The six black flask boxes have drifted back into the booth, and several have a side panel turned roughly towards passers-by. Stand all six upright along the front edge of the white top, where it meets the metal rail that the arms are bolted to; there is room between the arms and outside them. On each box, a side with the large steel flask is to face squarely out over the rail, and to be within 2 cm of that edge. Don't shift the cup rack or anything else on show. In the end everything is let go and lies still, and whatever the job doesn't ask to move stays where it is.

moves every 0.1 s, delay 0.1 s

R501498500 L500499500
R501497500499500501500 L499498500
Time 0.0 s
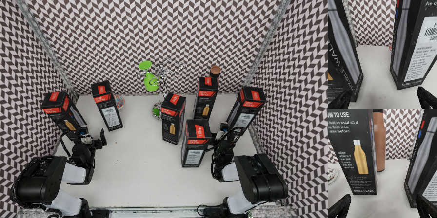C551 R571686372514511598599503486095 L412687367489513598599499511095

R503492500 L499495500499500501500
R504486501499499503500 L498491500
R505484502499499504500 L496486500499499502500
R505485503499499504500 L495484500498499503500
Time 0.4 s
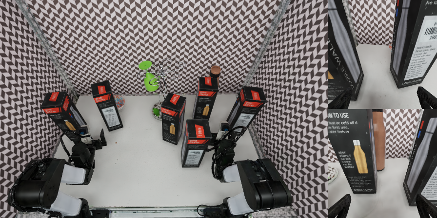C551 R572684371514513598599503486095 L412686366489515598599499511095

R503488504498499504500 L493483500496498504500
R503489503497498504500 L492483500494498505500
R504487503498499504500 L491484499492498505500
R505485503498499505500 L490486498491498506500
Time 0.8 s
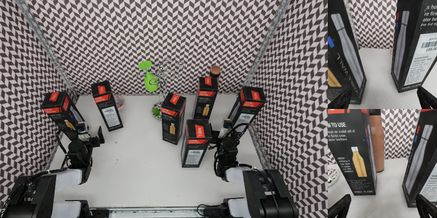C551 R573681371513515598599505486095 L411679366488515598599501512095

R504485502498498505500 L490487497490497506500
R504485502498498505500 L491488496489498506500
R504483501497498505500 L490486496489497506500
R503482501497498505500 L488483496489497506500
